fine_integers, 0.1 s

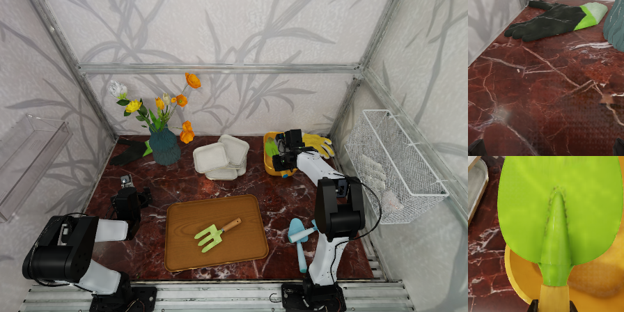R 481 -246 102, 53 15 -84, 24 -97 -2, 21. L 364 358 67, 83 36 -44, 36 -93 -8, 92. Camera -123 -43 864, 65 -1 -76, -1 -100 0
48054,-24648,10239,-29084,-3486,-8640,2056,36442,35837,6734,-24291,-3828,-14950,9200

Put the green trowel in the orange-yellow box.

52468,-26084,10993,-29393,-2499,-8998,0,36444,35838,6739,-24289,-3829,-14952,9200
